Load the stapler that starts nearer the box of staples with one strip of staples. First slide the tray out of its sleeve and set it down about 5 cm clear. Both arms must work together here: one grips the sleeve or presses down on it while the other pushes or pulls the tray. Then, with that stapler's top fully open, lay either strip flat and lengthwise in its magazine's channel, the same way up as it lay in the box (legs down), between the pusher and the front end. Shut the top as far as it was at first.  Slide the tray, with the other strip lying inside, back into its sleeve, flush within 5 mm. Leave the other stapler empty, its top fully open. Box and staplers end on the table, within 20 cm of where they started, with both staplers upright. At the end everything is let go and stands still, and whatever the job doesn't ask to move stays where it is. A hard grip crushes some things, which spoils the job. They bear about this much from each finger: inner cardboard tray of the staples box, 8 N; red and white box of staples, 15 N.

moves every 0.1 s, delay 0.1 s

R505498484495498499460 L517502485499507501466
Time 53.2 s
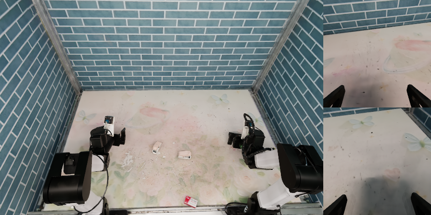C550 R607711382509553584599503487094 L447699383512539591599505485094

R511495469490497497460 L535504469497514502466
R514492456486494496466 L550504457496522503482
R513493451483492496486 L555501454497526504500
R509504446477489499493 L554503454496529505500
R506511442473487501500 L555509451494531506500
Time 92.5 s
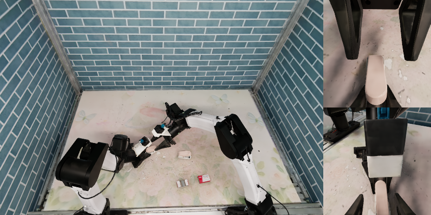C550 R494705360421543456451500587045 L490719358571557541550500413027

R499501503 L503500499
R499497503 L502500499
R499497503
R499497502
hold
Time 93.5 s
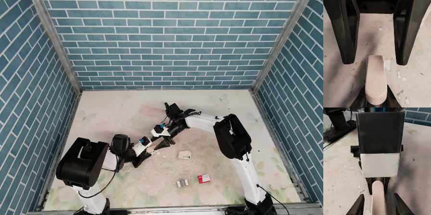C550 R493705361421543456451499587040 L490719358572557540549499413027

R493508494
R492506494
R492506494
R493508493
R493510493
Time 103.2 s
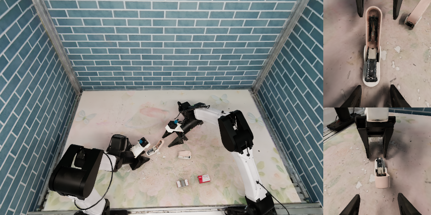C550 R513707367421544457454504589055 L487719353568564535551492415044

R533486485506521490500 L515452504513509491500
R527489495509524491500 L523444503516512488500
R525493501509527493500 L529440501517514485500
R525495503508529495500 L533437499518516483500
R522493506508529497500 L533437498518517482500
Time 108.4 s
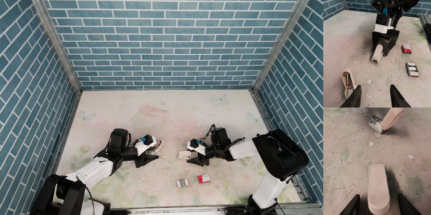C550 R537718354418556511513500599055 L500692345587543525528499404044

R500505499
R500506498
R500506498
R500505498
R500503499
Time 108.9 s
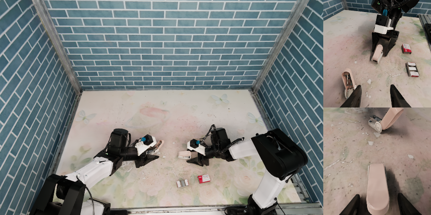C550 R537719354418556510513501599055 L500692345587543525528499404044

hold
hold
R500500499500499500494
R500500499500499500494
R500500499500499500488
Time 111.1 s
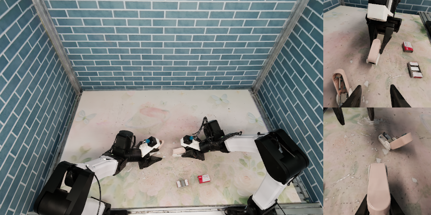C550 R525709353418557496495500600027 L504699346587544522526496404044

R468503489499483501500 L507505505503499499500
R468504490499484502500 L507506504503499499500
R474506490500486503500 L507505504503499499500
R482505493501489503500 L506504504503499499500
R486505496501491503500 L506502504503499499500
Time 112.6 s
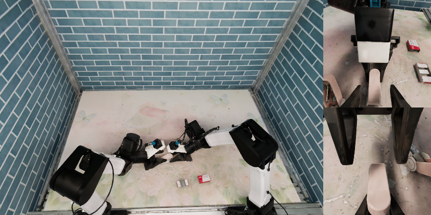C550 R514719350421557477473500596027 L509705348587544523527497404044

R496500496 L502498502
R497500497 L501499501
R497500497 L501499501
R497500498
R498500499
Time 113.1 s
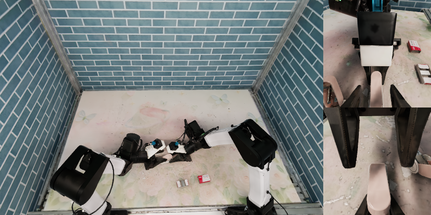C550 R513719349421556476471500596027 L509705348587543524527498404044

hold
hold
hold
hold
L504505500499499500494
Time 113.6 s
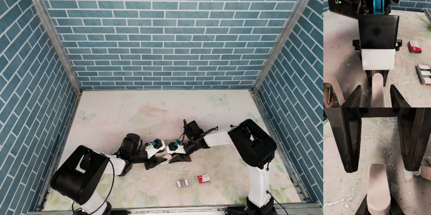C550 R513719349421556475470501596027 L509705348587543524527499404044

L507508500499499500494
L507508500500499500494
L506505503
L506502504
L507502504
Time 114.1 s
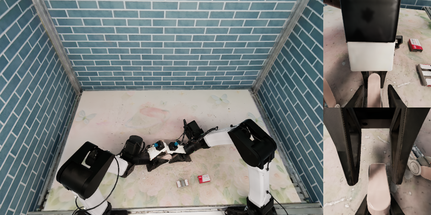C550 R513719349421556475470501596027 L512709347586544524528498404036

L505501504
L505501505
L506501506
L506500505
L505497505
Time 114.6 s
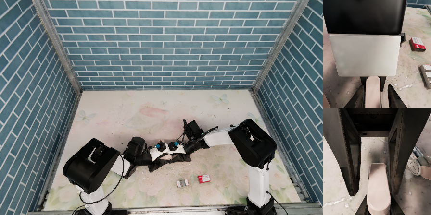C550 R513719349421556475470501596027 L513712347586545524528497404036

L503494506
L503494506
L502495505
L502495505
L502496505
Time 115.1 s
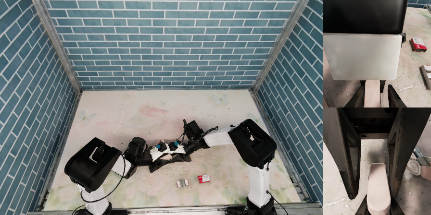C550 R513719349421556475471501596027 L514711348586544524528498404036

L502496504
L502497504
L501498502
hold
hold
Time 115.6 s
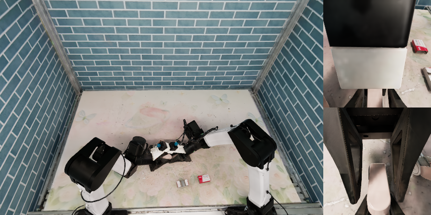C550 R513719349421556475471501596027 L514710349587543525528499404036

hold
R501500500500500500507 L500500500500500500495
L500500500500500500495
L500500500500500500494
L500500500500500500494
L500500500500500500494
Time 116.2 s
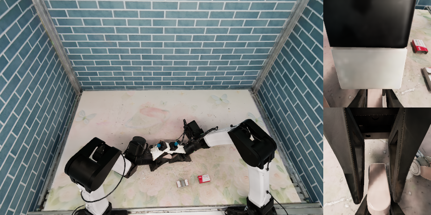C550 R513719349421556475471501596027 L514710349587543525528499404028

L500500500500500500494
L500500500500500500494
L500500499499501500494
L500500499499501500494
L500500498499501500495
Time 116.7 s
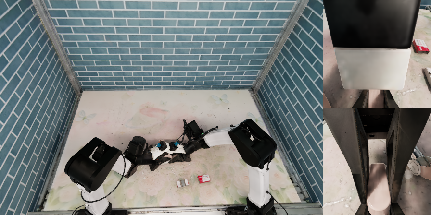C550 R513719349421556475471501596027 L514710349586543526529499404022

L500500499499501500495
R500501499 L498497499499501500507
R500502499 L496495499
R500503499 L494493497
R500504500 L492490496
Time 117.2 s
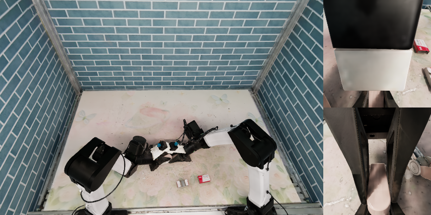C550 R513719349421556475470501596027 L514710349586544525529499404022

R500504500 L490489496
R501506500 L489488496
R503508500 L487489495
R505510499501501497500 L486490494
R506512499501501496500 L484491493
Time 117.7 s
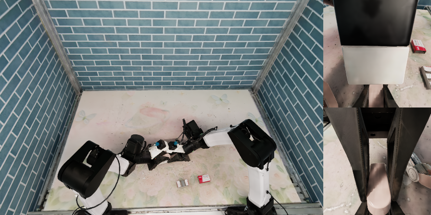C550 R511716349419552474469499595027 L512707349586544525528499404022

R508513498500501495500 L483494491
R509513498499501494500 L481496491
R510514499499502494500 L479498490
R511513499499502494500 L477502490
R512514499498502494500 L475506489
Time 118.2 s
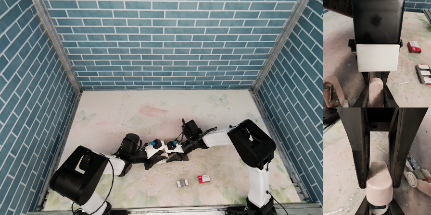C550 R509716349418552474468497595027 L508704348588542525527500404023

R513513498498502494500 L475511488498499502500
R513512498498502494500 L475514488497499502500
R511509497498501496500 L477516489497499503500
R509506498498501498500 L479517490497499503500
R507504497 L481517490497498503500
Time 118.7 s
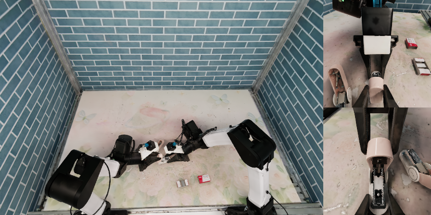C550 R511718349421556476470498595027 L502704346588540524526500403022

R507503497 L484516491497498503500
R506502497 L485517491497498503500
R505501498 L486518492497497503500
R504501498 L485520492497497504500
R503501498 L485522492496497504500
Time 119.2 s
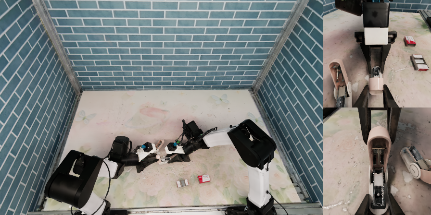C550 R512719349421556476470499595027 L500705345589539524526501403022

R502501498 L487521493496497504500
R502501498 L488520493496497505500
R501500498 L489520493496497505500
L489520493495496505500
L489519493495496505500
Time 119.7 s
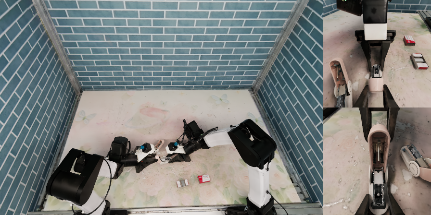C550 R513719349420556476470499596027 L500706345590538523525501403022

L489519493495496506500
L490519493495496506500
L492517494494497505500
L493515494494497504500
L495513495494498504500
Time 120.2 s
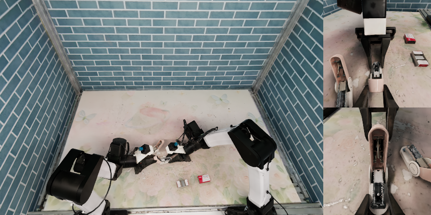C550 R513719349420556476470499595027 L498707344589538525526502403022

L496512495495498504500
L498510496495499503500
L499508497496499503500
R498500499 L500506497497500502500
R498500499 L500506497497499502500
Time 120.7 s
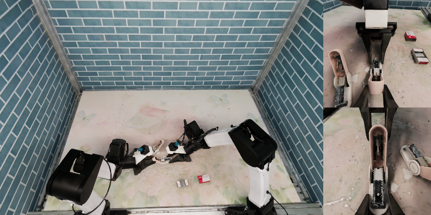C550 R513719349421556476470499596027 L497708344588540525527501404022

L500506497497499502500
L500506497497499502500
L500506497497499502500
L500506497497499502500
L500506498497499502500
L500506497497499502500
L500506497497499502500
L500506498497499502500
R500500501499500500530 L500506497497499502518
R500500501499500500530 L500506497497499502518
R499500501500500500517 L503499499500501499511
L508484507506503495500
R499500502 L509481509508504494500
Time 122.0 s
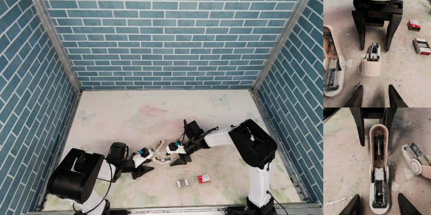C550 R513719349421556476471500596056 L494715341584549525532493405039

L509481509508504494500
R503491503 L502474506507504495500
R506481504 L494471501505503496500
R509478502 L488467496499501497500
R511475502 L485469491493499499500
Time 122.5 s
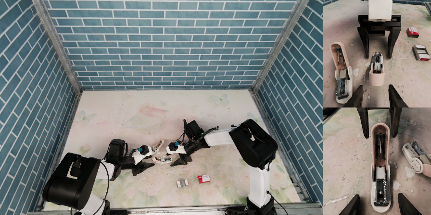C550 R515719348423559474471504596056 L494706344586543528531501405039

R509472503504500504500 L495475486480497502500
R507468504505500506500 L504480481469494504500
R512470500507499507500 L511487479460491506500
R518474497508499508500 L513494478456488509500
R523478494508499508500 L512500479455485512500
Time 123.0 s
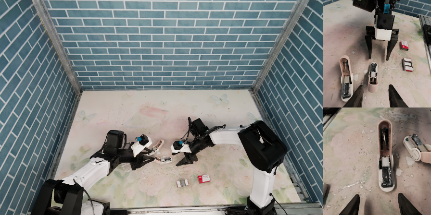C550 R523715347425562476474506596056 L497693342584550519534479408039

R524479494509498508500 L512502480457484515500
R523479494511497508500 L512503480459482518500
R522479494512497508500 L513506481460481520500
R523480493511497508500 L513508480462479523500
R523481494511497508500 L513509481464478525500
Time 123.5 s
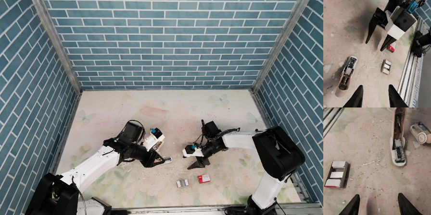C550 R536713342425563479475502597056 L507690336573568503551448431039

R523482494511497507500 L513510481468477527500
R523482493511498507500 L512510482471475529500
R523482492511498507500 L511513481476473531500
R524483492511499507500 L511514482479472533500
R524485493511500507500 L509517483483470534500
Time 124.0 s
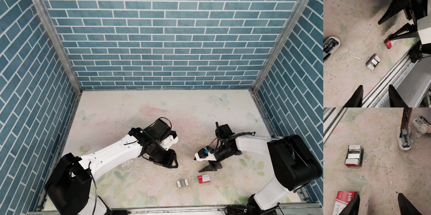C550 R548711338425564485476496597056 L520691328551586490578450462039

R524486492510502506500 L508519485487469534500
R524486492510503506500 L505523486492467534500
R524486492510504506500 L504525486496466535500
R522486493510506506500 L500533490501465534500
R519487494509507506500 L496539493505464533500
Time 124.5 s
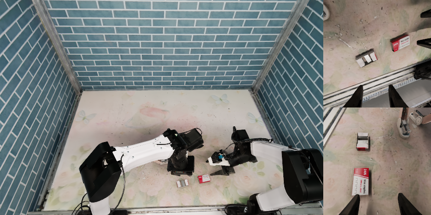C550 R561710334424565495485489598056 L532699321522597490597478494039

R517488495508508505500 L487542499506471526500
R517488496508508505500 L483541503506478519500
R510489499507505505500 L482525506505486512500
R503490501506502505500 L482516506504491509500
R497491503506499505500 L483509505503494508500
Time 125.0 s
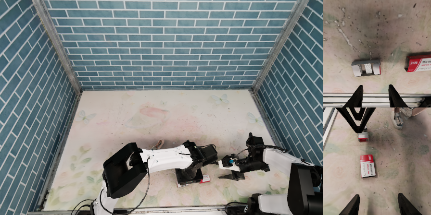C550 R568709331424565505495486599056 L533711320507600497599493515039

R496491504506500505500 L482508503502496509500
R496491505506500505500 L481509502502497509500
R496491506506500505500 L480509502501497509500
R496491507505500505500 L482508500501498509500
R496493506504500505500 L486505499500499507500
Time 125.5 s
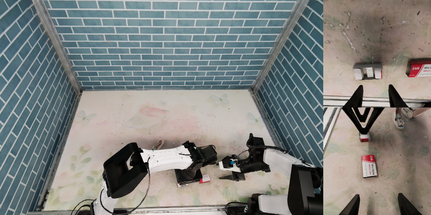C550 R568708331423564505494485599056 L531712321504600499598497518039

R497494506504500504500 L491502499500500504500
R498496505503500502500 L495500499
R499498503 L498500499
R500499502
hold
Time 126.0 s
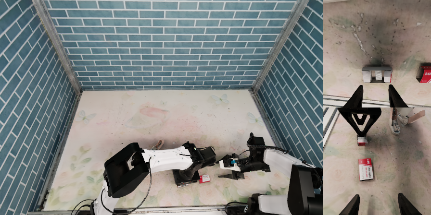C550 R567707332421561508495481598056 L529713321499600499598501519039

hold
hold
L500503501500499499467
L499507501500497498467
L499507502500497498484
L502506503500497497500
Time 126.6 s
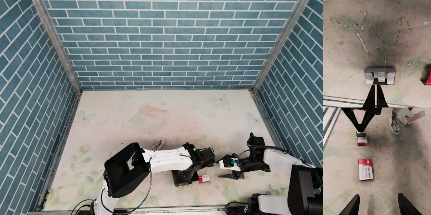C550 R567707332421561508495481598056 L527715320497600499598503519003

L505505504501497495500
L505505504501497495500
L505506504501497496500
L508504505501498496500
L508503505501498496500
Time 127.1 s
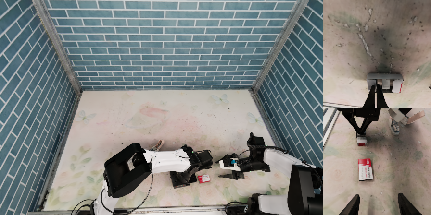C550 R567706332421561508495481598056 L527718320499600499598501521003

L506502504500498497500
L504502503500498497500
L503502503
L503502503
L504500503
